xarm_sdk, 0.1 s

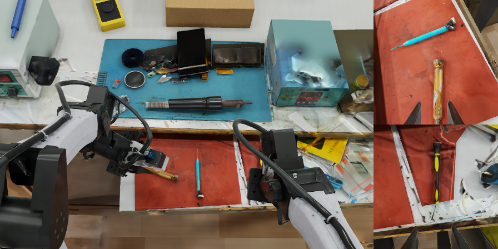R 237 -185 73, 30 -4 -95, -11 -99 0, 35. L 294 74 48, -8 -63 -78, -94 32 -16, 27. Camera 6 -2 837, 45 -1 -89, 0 -100 1
right.set_servo_cartesian([236.7, -185.2, 73.0, 179.7, -17.8, -6.0])
right.set_gripper_position(321)
left.set_servo_cartesian([293.5, 74.2, 47.6, -168.7, -37.7, -115.7])
left.set_gripper_position(254)

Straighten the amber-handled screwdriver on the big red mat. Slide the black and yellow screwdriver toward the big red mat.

right.set_servo_cartesian([236.5, -185.3, 73.3, 179.9, -17.7, -5.9])
right.set_gripper_position(331)
left.set_servo_cartesian([282.6, 64.1, 67.7, -170.3, -35.5, -94.0])
left.set_gripper_position(257)
